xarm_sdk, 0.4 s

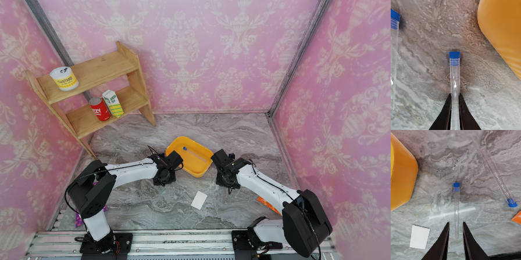R 224 -206 70, 25 -6 -97, -23 -97 0, 23. L 267 88 15, 25 5 -97, 18 -98 0, 12. Camera -115 -55 870, 64 -1 -77, -2 -100 0
right.set_servo_cartesian([224.1, -206.0, 69.6, 179.9, -14.9, -13.3])
right.set_gripper_position(205)
left.set_servo_cartesian([267.2, 88.1, 15.2, -179.7, -14.8, 10.5])
left.set_gripper_position(108)

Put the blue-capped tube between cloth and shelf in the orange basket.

right.set_servo_cartesian([224.0, -206.1, 68.8, 179.7, -14.7, -13.3])
right.set_gripper_position(202)
left.set_servo_cartesian([271.0, 83.8, 64.5, -180.2, -15.5, 12.5])
left.set_gripper_position(0)
